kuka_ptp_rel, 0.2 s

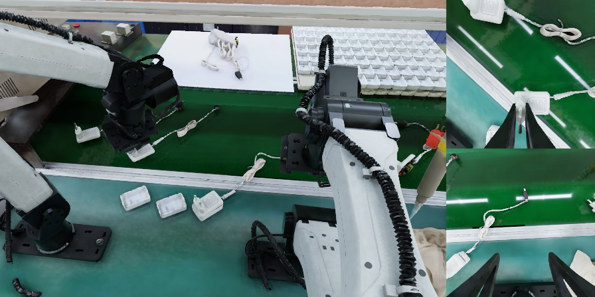R joints -3 31 34 -63 0 0, 155 -247 119, 50 -2 -87, -4 -100 0, 74. L joints -37 85 49 -55 -20 -79, 219 148 59, 21 28 -94, 69 -73 -6, 13. Camera -227 -126 554, 68 8 -73, 11 -99 -2

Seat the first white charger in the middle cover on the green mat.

R: GRIP(74.1)
L: PTP_REL {A1 -11.19, A2 -2.11, A3 1.44, A4 -5.60, A5 0.86, A6 -8.18}
L: GRIP(0.0)
